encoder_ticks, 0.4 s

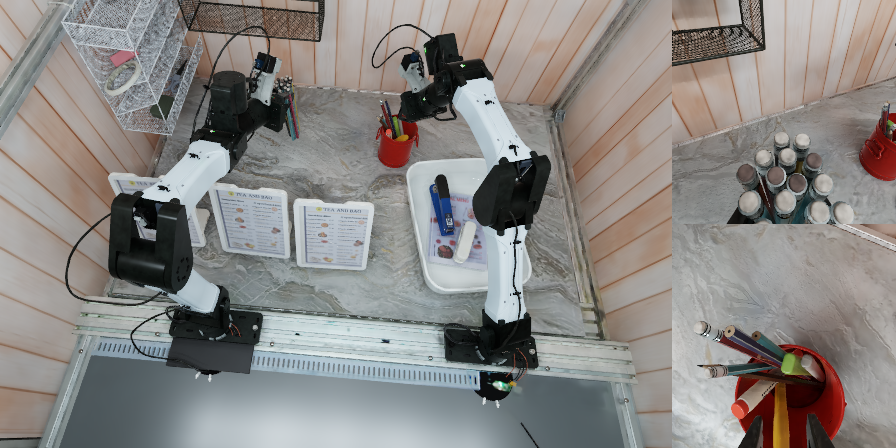R joints 19 133 135 -63 -11 -5, 516 -92 172, 38 34 -86, 47 -87 -13, 26. L joints -7 85 61 5 18 5, 459 196 260, 85 -41 -32, -43 -90 1, 31. Camera -188 38 921, 46 2 -89, 8 -100 2
2268,3559,3579,1333,1927,1993,26,1973,3015,2741,2104,2251,2101,31

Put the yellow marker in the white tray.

2275,3662,3719,1150,1939,2009,26,1973,3015,2741,2104,2251,2101,0
